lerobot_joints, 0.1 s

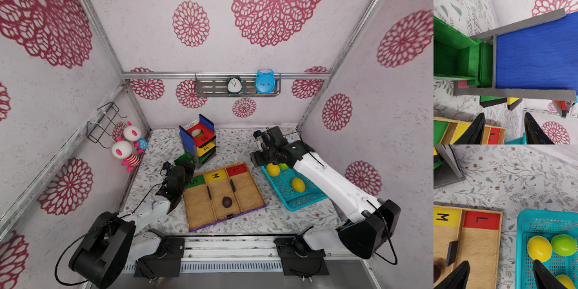R joints 28 86 81 -53 6 4, 342 -145 222, 53 13 -84, 37 -93 9, 74. L joints -22 74 23 32 -10 -81, 357 193 147, 93 -19 -32, 26 -30 92, 48. Camera -61 61 800, 64 0 -77, -1 -100 0
{"right_j1.pos": 27.6, "right_j2.pos": 86.4, "right_j3.pos": 81.4, "right_j4.pos": -53.4, "right_j5.pos": 6.5, "right_j6.pos": 3.5, "right_grip.pos": 80, "left_j1.pos": -22.4, "left_j2.pos": 74.2, "left_j3.pos": 23.0, "left_j4.pos": 31.8, "left_j5.pos": -10.0, "left_j6.pos": -81.3, "left_grip.pos": 53}

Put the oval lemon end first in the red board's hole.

{"right_j1.pos": 22.9, "right_j2.pos": 86.3, "right_j3.pos": 80.3, "right_j4.pos": -62.0, "right_j5.pos": 9.3, "right_j6.pos": 2.1, "right_grip.pos": 80, "left_j1.pos": -22.2, "left_j2.pos": 73.3, "left_j3.pos": 23.5, "left_j4.pos": 31.4, "left_j5.pos": -9.9, "left_j6.pos": -80.9, "left_grip.pos": 54}
